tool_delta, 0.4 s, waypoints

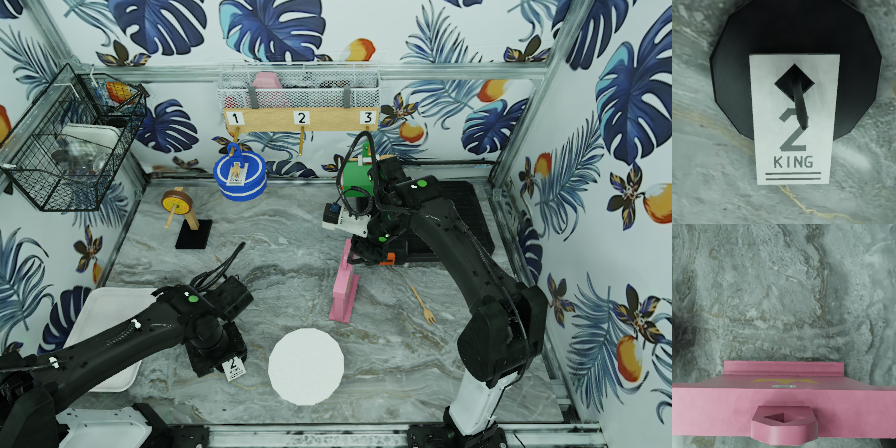R 39 673 467, -48 87 12, 21 -1 98, 47. L -241 818 281, 0 100 0, 87 0 50, 55. Camera 898, 0 78 63, 100 0 0

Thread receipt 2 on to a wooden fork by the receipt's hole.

R500500500500500500501 L505514532496502500501
